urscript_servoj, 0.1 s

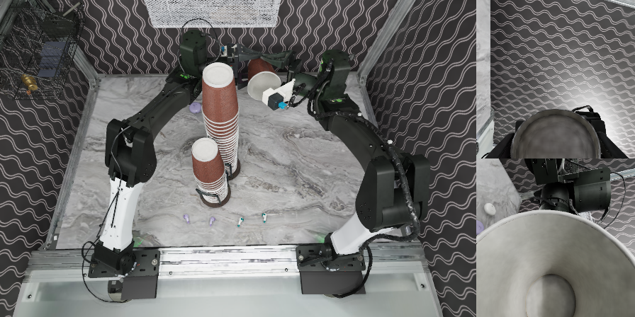R joints 8 98 73 15 -53 -86, 455 -110 310, 48 87 -11, 23 -1 97, 90. L joints -26 137 123 13 63 -101, 496 -97 295, 5 -100 -3, 23 -2 97, 65. Camera -46 -25 830, 43 -1 -90, -2 -100 0
servoj([0.1478, 1.7091, 1.2797, 0.2630, -0.9320, -1.5040]) # right
rq_move(2) # right
servoj([-0.4599, 2.3938, 2.1507, 0.2199, 1.0948, -1.7682]) # left
rq_move(71) # left

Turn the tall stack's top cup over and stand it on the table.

servoj([0.1478, 1.7090, 1.2788, 0.2630, -0.9320, -1.5040]) # right
rq_move(1) # right
servoj([-0.4602, 2.3908, 2.1545, 0.2111, 1.0969, -1.7661]) # left
rq_move(76) # left
